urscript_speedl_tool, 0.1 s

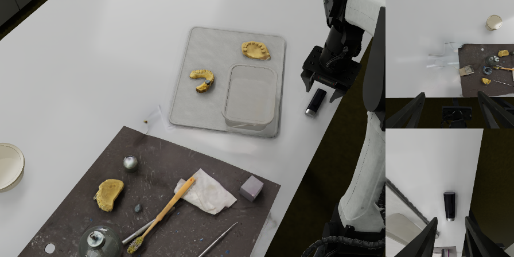R 279 732 545, -1 100 -3, 84 -1 -53, 49. L -232 463 -83, -41 88 24, 50 0 86, 94. Camera 776, 0 85 53, 100 0 0

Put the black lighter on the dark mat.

speedl(in_tool([0.002, 0.000, 0.041, 0.02, 0.02, -0.03]), a=5) # right
rq_move(119) # right
speedl(in_tool([0.000, 0.000, 0.000, 0.00, 0.00, 0.00]), a=5) # left
rq_move(0) # left
